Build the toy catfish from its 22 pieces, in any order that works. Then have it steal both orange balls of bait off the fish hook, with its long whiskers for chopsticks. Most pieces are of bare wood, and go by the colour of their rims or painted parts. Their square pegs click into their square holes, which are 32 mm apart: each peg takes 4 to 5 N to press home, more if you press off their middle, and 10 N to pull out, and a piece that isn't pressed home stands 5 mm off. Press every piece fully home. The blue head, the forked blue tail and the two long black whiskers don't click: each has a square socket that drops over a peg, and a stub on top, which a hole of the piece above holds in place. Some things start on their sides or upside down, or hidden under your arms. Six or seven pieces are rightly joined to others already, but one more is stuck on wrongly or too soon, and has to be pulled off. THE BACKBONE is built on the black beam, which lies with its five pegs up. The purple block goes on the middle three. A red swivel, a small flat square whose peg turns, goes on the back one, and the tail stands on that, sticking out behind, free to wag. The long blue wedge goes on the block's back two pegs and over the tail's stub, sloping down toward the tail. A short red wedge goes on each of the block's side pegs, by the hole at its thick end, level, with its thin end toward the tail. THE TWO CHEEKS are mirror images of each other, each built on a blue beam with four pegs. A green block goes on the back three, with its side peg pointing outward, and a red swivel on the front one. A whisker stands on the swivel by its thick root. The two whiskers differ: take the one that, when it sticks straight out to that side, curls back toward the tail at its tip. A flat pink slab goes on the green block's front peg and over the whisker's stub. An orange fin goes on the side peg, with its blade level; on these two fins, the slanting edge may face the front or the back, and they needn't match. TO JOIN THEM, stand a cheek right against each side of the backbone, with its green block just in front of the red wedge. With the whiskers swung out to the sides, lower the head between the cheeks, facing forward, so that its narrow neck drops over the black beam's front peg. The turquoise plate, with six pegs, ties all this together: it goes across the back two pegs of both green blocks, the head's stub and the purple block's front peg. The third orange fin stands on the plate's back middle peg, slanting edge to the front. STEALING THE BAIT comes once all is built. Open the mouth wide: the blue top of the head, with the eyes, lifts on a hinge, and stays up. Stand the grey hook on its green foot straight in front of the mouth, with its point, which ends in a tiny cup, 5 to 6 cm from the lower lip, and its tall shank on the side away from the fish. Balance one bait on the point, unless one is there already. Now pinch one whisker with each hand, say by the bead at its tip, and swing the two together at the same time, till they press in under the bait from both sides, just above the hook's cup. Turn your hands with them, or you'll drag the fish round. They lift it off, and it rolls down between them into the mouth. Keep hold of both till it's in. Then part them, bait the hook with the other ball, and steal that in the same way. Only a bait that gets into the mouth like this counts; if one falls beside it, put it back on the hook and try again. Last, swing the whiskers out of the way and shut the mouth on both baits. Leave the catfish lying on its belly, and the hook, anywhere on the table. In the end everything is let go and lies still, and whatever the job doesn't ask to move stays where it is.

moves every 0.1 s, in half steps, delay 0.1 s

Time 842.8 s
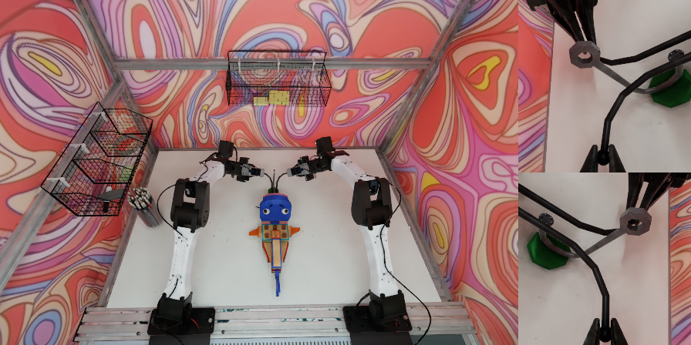C551 R530707417419556517474441576010 L500707417585548522484562423010

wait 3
R514484516508510499500 L491484507506494499500
R528466531516520498500 L482464516514488498500
R544464531516530498500 L460464523514476498500
R558456529518536498500 L447458526516466500500
R571454524516544498500 L432454522516456500500
R583452521516550500500 L422452521518448500500
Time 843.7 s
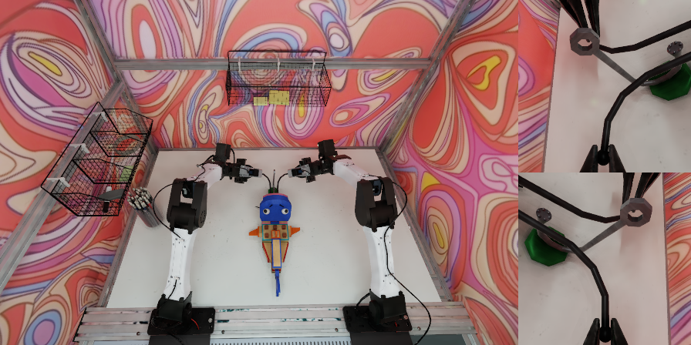C551 R533707416421556525482440578010 L496707417582548530492562422010

R586452514516554500500 L415450514518444498500
R588452510516554500500 L415450510518444498500
R587452504514554500500 L416450504518444496500
R587454500514554500500 L417450500518444496500
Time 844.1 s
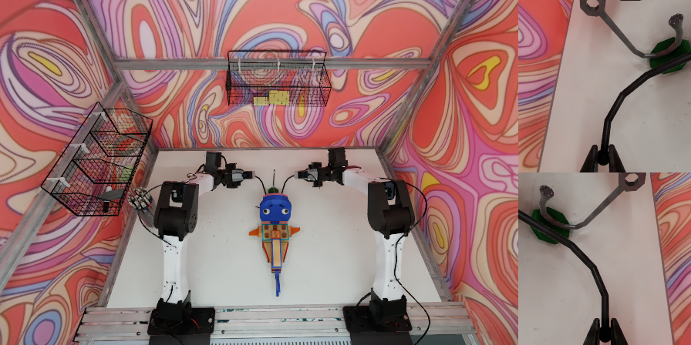C551 R543707413428556541498439579010 L484707413573549548510562422010

R586454494514554500500 L419450493518444496500
R583454490514556500500 L418450489518444496500
R583454484512556503500 L421450483518444496500
R580456481512556503500 L421450479518444496500
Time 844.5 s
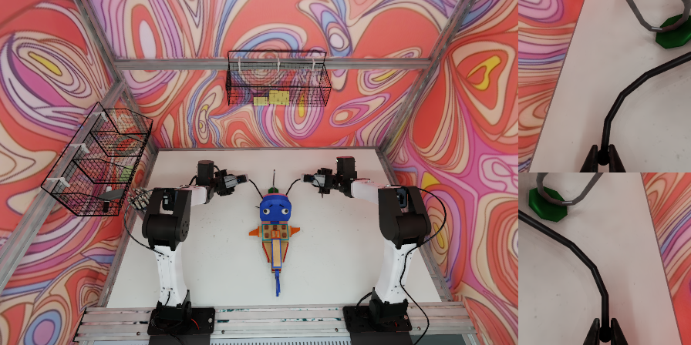C551 R552707407439557556515439578010 L474708407559549564528562426010

R576456477512554503500 L427450474518444496500
R573456473512554503500 L430452470518444496500
R567458468513554505500 L436454465516444496500
R560458463513552505500 L441452463518444496500
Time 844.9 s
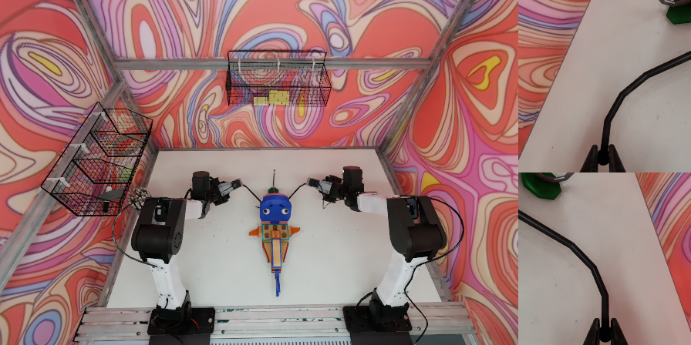C551 R560707399453557567531440574010 L466708399543550575544561434010

R558460461515554504500 L439454459518442496500
R560458461514554502500 L440456455518440496500
R555460457514556502500 L442458452518440496500
R555462455514556502500 L444460448518440496500
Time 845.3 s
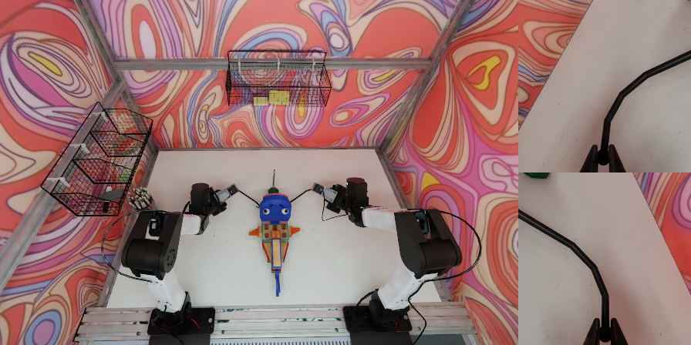C551 R566706389470557576548440564010 L459707387522550584559562448010

R547466458514550502500 L452462453516446496500
R540468463512544503500 L459464458516452496500
R531470476512532503500 L468466471516466496500
R524470483512524503500 L475470479514474496500
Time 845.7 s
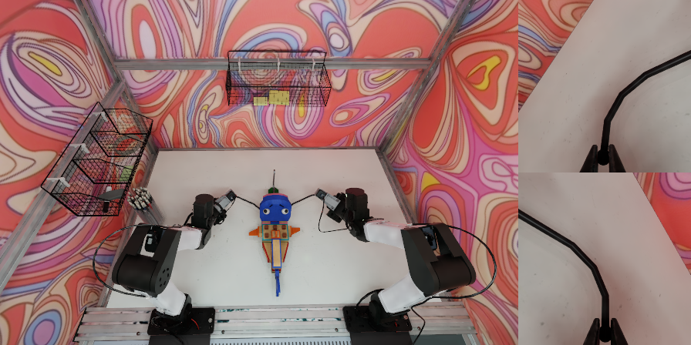C551 R568706383481557580556440557010 L457707380509550586565562457010

R513482490508512503500 L489480491510486497500
R505492493504504502500 L498490496506496499500
R504492498 L498488500506498499500
R504492498 L498488500506498499500
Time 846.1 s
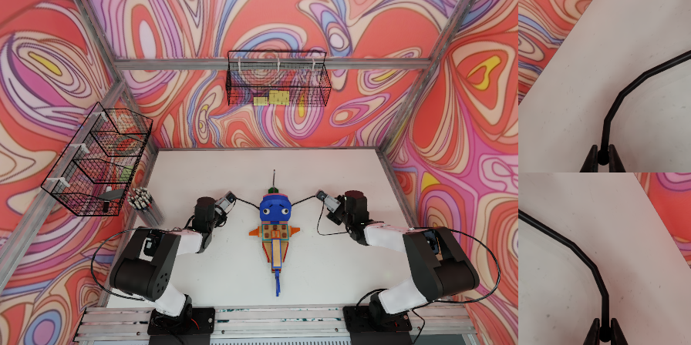C551 R569706382483558580558440556010 L456707379507550586567562459010

R504490498 L498488500506498499500
R504490498 L498488500506498499500
R504492498 L498488500506498499500
R504490498 L498488500506498499500
R504490498 L498488500506498499500
R504492498 L498488500506498499500
R504492498 L498488500506498499500
R504492498 L498490500
R504492498 L498490500
R504492498 L498490502
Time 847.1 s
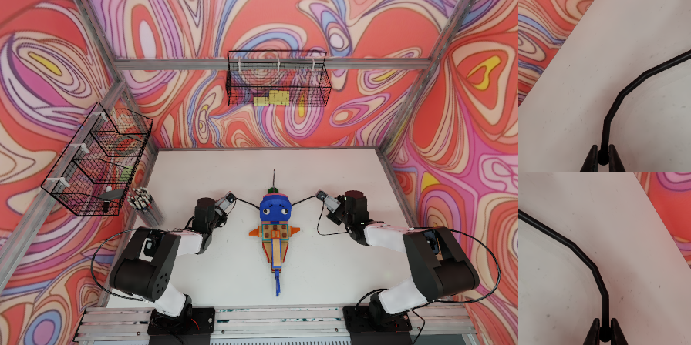C551 R569706382483558580558440556010 L456707379506549587567563459010

R504492498 L498490502
R504490498 L498490502
R504490500 L498490502
R504490500 L498490502
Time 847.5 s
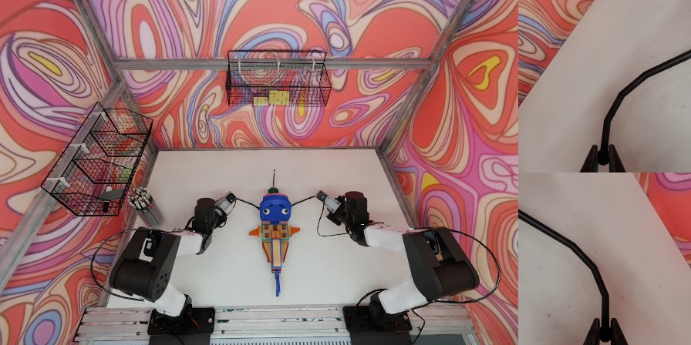C551 R569706381483557580558440555010 L456707379506549587567563459010

R504490500 L498490502
R502490502502500500516 L498490502504498500516
R502490502502500500516 L498492504504498500516
R504490502502500500511 L498494504502498500511
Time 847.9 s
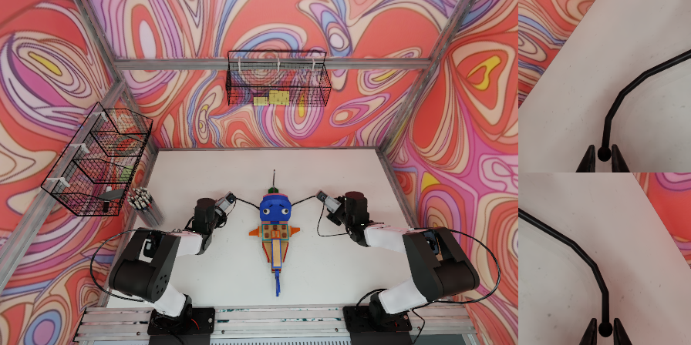C551 R569706381482557580558440555025 L457706379507549587566563460024

R504490502 L496496504
R504490502 L496496504
R504490502 L496496504
R508474485504502500500 L494480487504498500500
R513456470506502499500 L495462470506498497500
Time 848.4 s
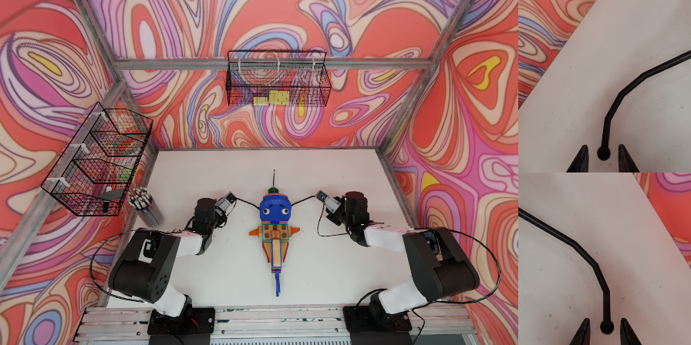C551 R569706381482556581558440555025 L457706378507548587566563460025

R490446445507508509500 L512444464492500483500
R466452430506514517500 L531438470474500469500
R428464416504520536507 L548462480448498454500
R413470413504530550507 L561486485427498444500
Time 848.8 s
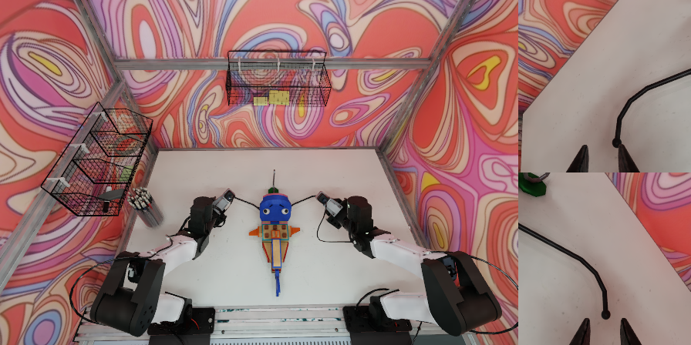C551 R560695371475548584563442552028 L460692376513548587573554459025

R408468416504536566508 L564508476413494442500
R410460422505540578505 L565518466404492441500
R418454433504544586507 L564518460401486443500
R417450441504544590505 L565510456399482443500
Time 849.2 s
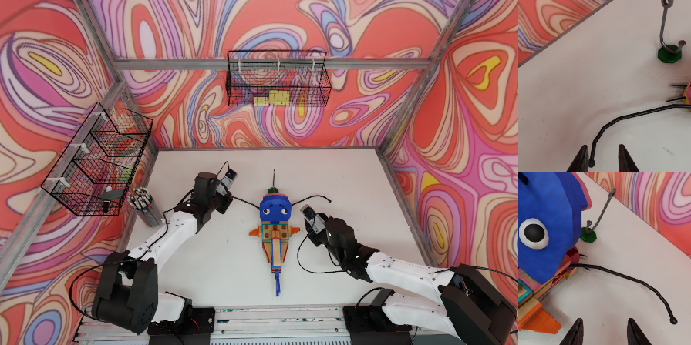C551 R538692354465540585580466549038 L471685377528568568585515449025

R427448464502544588505 L565504456399476447500
R436450483502542584500 L563498454397474450500
R464450522505538564500 L561496453398470454500
R482454550507530545500 L559492453396468458500
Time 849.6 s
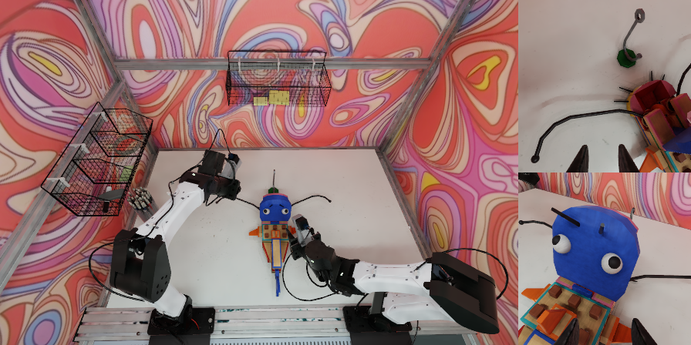C551 R524689346462529588592498540042 L481680377542581541589474462025

R503470546507522525500 L557492451397466464500
R516486532505518511500 L555490451400466467500
R514488518505512505500 L539518451417474478500
R514492514504510502500 L523542453432480486500
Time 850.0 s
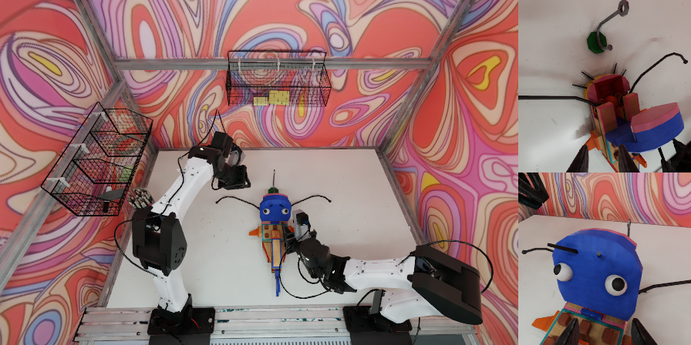C551 R523687349464525590593507535042 L490676375552584516585449490025

R514496514504510500500 L509544459453488493500
R516496514502510500500 L507530473470492498500
R516498514502510498500 L504520479480496498500
R516500514502510498500 L502520484482498500500
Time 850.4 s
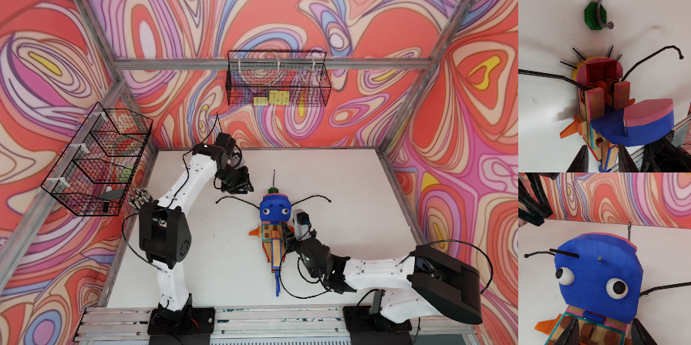C551 R522686350464524590593508535042 L491678372554584508584446502025

R516500514502510498500 L500520484484500500500
R516498514502510498500 L500520486484500500500
R516498514502510498500 L501520488486500500500
R516500514502510496500 L501520488486500500500
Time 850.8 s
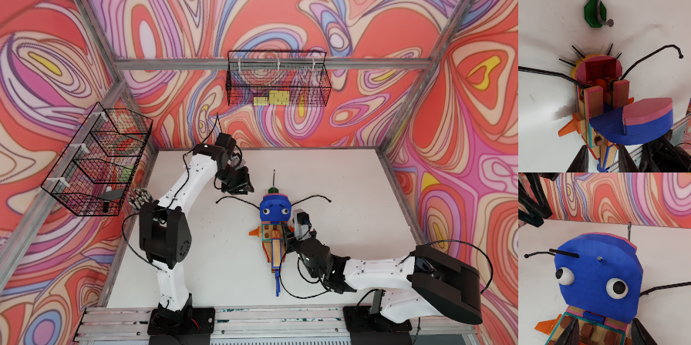C551 R522686350464524590593508535042 L492678371554584507584446502025

R516500514502510496500 L499520488486500500500
R516500514502510496500 L501520488486500500500
R516498514502510496500 L499520488486500500500
R516498514502510496500 L499520488486500500500
R514498513502510496500 L499520488486500500500
R511500511502508496500 L499520488486500502500
R511500511502508496500 L499520488486500502500
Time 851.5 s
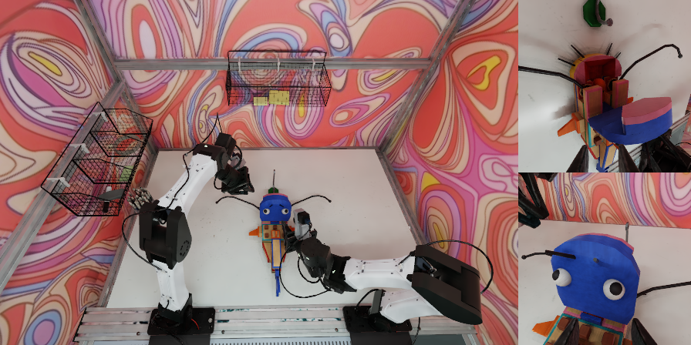C551 R523686350465524591594508534042 L492678371554584507584445503025

R511500509502508498500 L499520490488500501500
R511500509502508498500 L499516492490500501500
R511500509502508498500 L499516494490500499500
R509500509502506498500 L499516494490500499500
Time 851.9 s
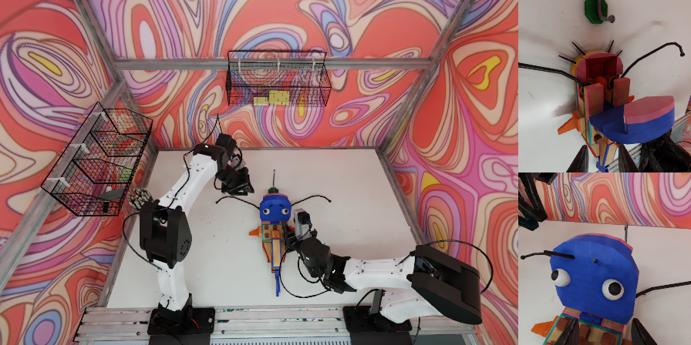C551 R523686350465524591594508534042 L492679371554584506584446503025

R509500509502506498500 L499516494490500501500
R507498507502506498500 L499516494490500501500
R507496507502506498500 L499516494490500501500
R507496507 L497516494490500501500
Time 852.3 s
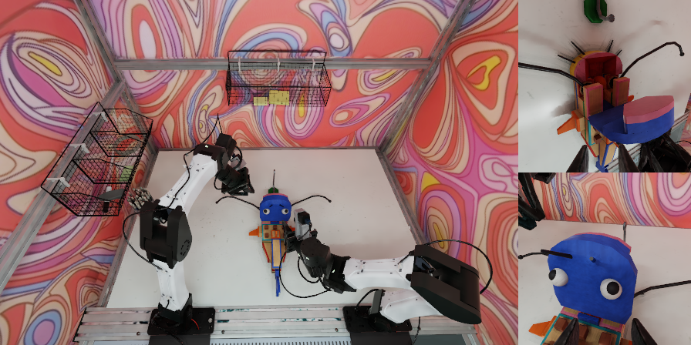C551 R524687350466524591594508533042 L492679371554584505584445504025

R505496507 L497514494492500501500
R505498505 L499514494492500501500
R505496507 L499514494492500501500
R505496505 L497514494492500501500
R505496505 L497514494490500501500
R505496507 L497514494492500501500
R505496505 L499514494492500501500
R505496505 L499514494492500501500
R505496505 L497514494492500501500
R505498505 L497514494492500501500
R497494525504504500500 L497514494492500501500
R488492538504504502500 L499514494492500501500
R486490538504504504500 L499514494492500501500
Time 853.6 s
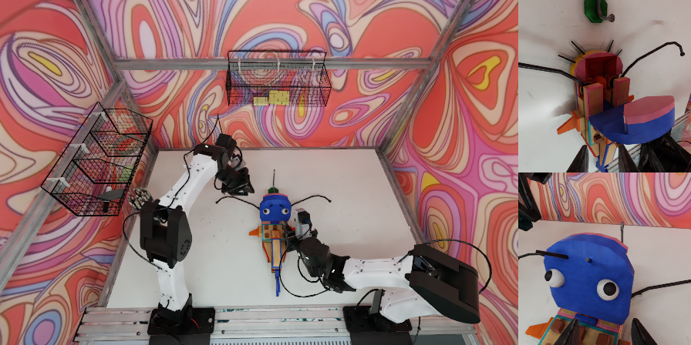C551 R524688353469524592595507530042 L492679371554584505584445504025

R482486534504500504500 L499514494492500501500
R481488530506498503500 L497514494492500501500
R484492532 L497512494492500501500
R483494528 L500510496494500501500
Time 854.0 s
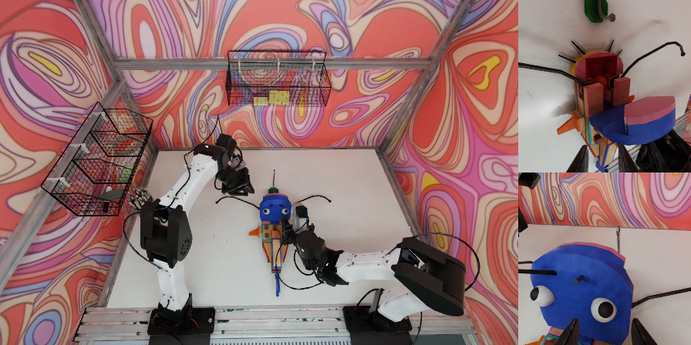C551 R523688358471523593596508528042 L492680371554584504584446504025

R485490524504496502500 L500506496
R484486520504496502500 L500506498
R489494511 L500506498
R495502505502496498500 L500506498
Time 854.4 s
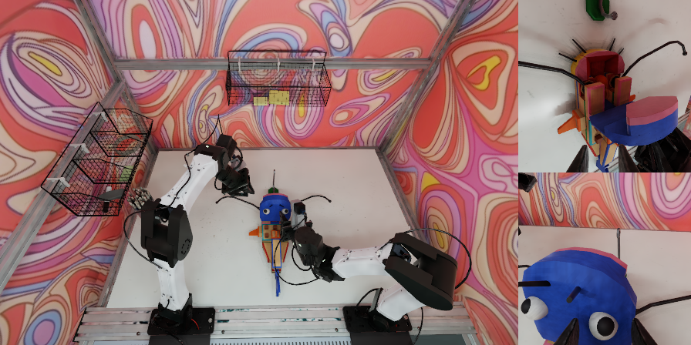C551 R522688360471522593596508528042 L492680370554584504584446504025

R498506500500496496500 L500506496
R500504500 L500506498
L500506496
L500504498
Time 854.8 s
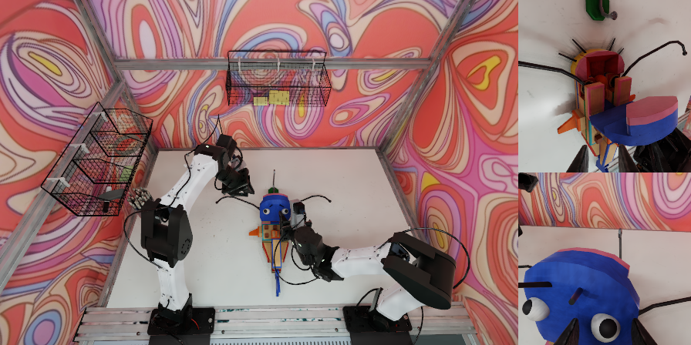C551 R521688360470522593595508529042 L492680370554584504584446504025

L500504496
L500504498
L500504498
L500504498
L500504498
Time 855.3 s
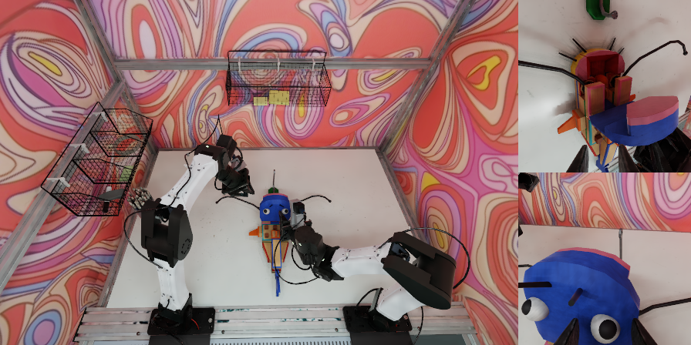C551 R521688361470523593595507530042 L492680370554584503584446505025

L500504498
L500504498
L502504498
L500502498
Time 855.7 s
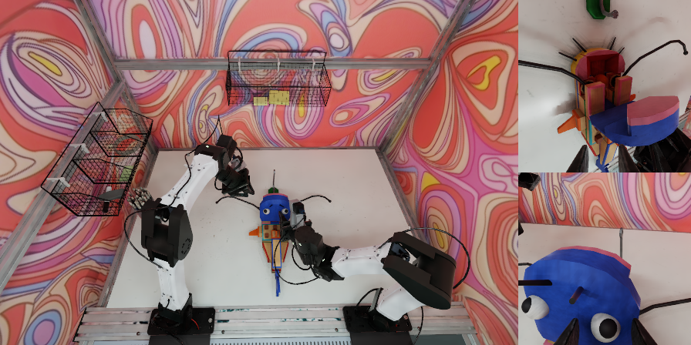C551 R521689360469523592595507530042 L492681370554584503584446505025

hold
hold
R500498500500500500495
R500498500500500500495
R500498500500500500490
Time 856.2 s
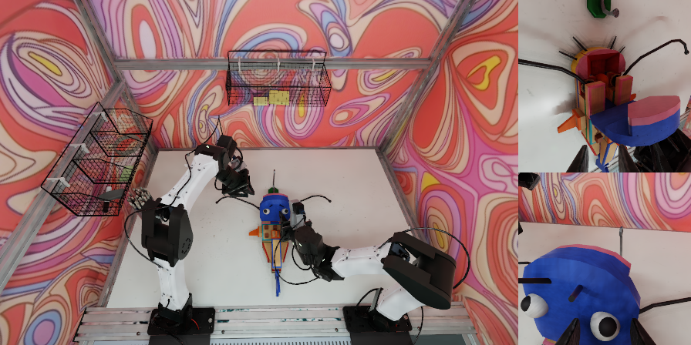C551 R522689360469523592595506530038 L492681370554584502584446505025

R500498500502500500490
R498496500502500502490
R498496500502500502490
R498494500502500502490
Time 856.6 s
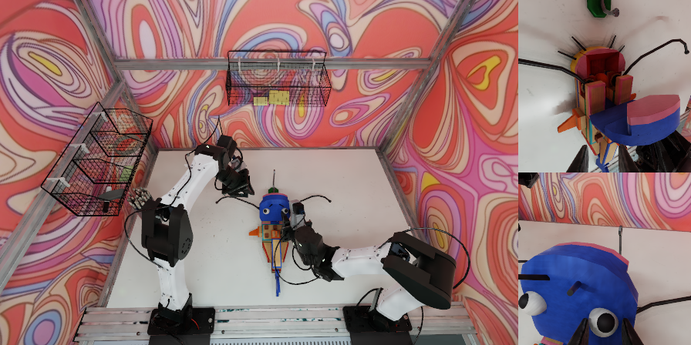C551 R522689360470524592595506530024 L492681370554584502584446505025

R498494500502500502490
R498494502502500502490
R498494502502500502495
R498496502500500502495
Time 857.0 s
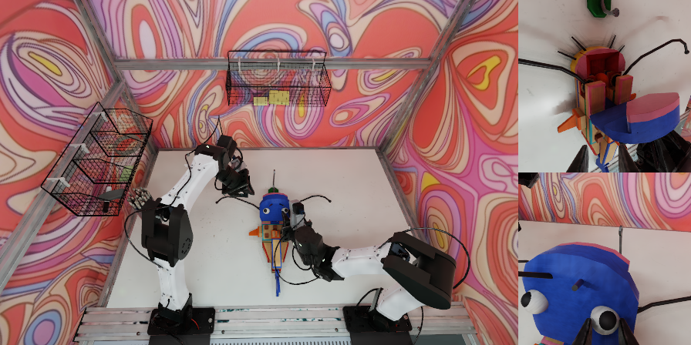C551 R522689360469524592595506530022 L492681370554584502584446505025

R498494500502500502495
R498494500502500502505
R496486504496498504500
R493478507491498505500
R495486509480498502500
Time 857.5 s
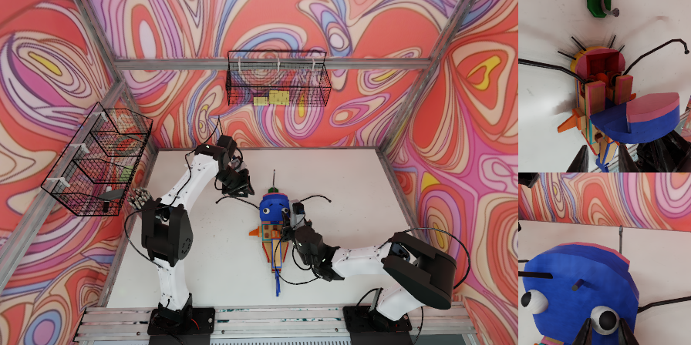C551 R522689360469525591595506531022 L492681370554584502584446505025

R495494511470500501500
R499502510460500503500
R501508510450500502500
R499518512446500500500
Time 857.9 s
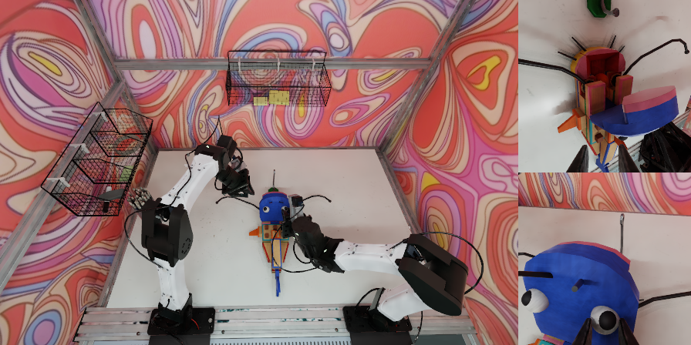C551 R522690363469544584595511530022 L492681370554584502584446505025

R497524512443500499500
R499524510443500499500
R497522510446500500500
R497522508446500500500
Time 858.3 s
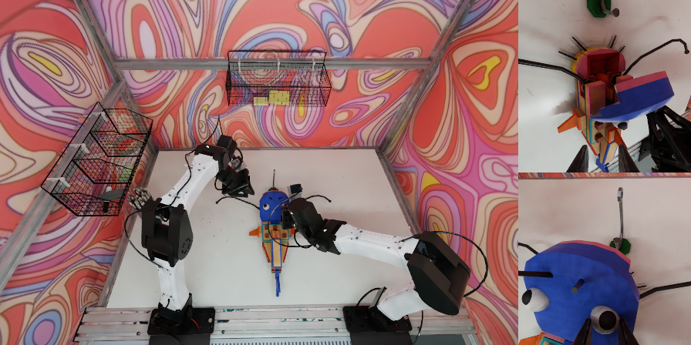C551 R522691366469562572595517527022 L492681370554584502584446505025

R497522506446500500500
R497522506446500500500
R498522504446502500500
R498522502446502500500
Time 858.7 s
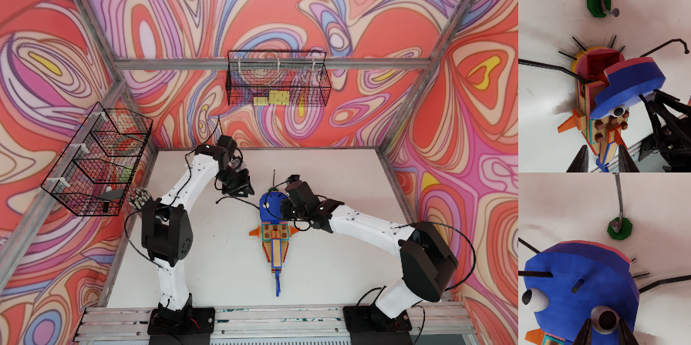C551 R522693370469578554595522522022 L492681370554584502584446505025

R498520502446502500500
R498522498446502500500
R498520496446502500500
R499520494446502502500
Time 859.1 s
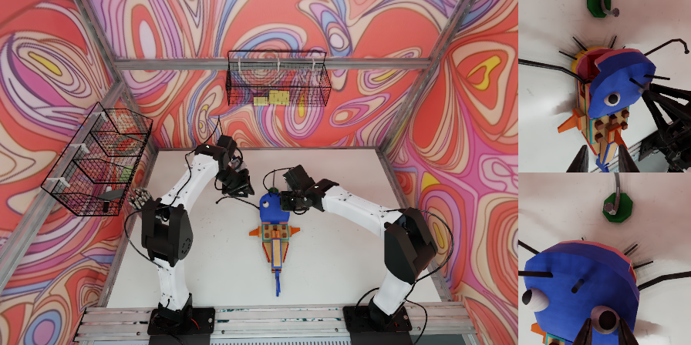C551 R522696372470589534595526515022 L492681370554584502584446505025

R499520494446502502500
R501520492444502501500
R501520490444502501500
R499516492452500500500
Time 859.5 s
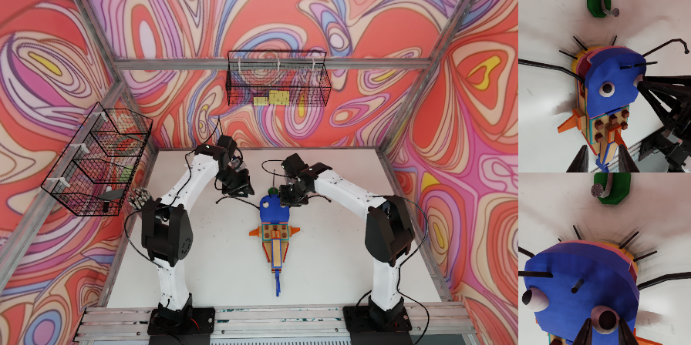C551 R522700374471595510596529507022 L492681370554584502584446505025

R498512496462502500500
R496508500474502501500
R495504507484502502500
R495506507492502503500
